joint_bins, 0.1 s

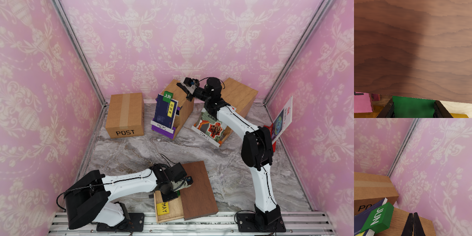R joints 25 129 115 17 -35 -29, 553 53 328, 51 86 3, 73 -45 51, 0. L joints -59 81 42 -41 2 13, 119 89 31, 5 -17 -98, -95 -31 0, 46. Camera -122 61 885, 63 0 -77, 0 -100 0

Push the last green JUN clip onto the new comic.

128 128 128 128 128 128 0 129 122 128 124 129 129 1
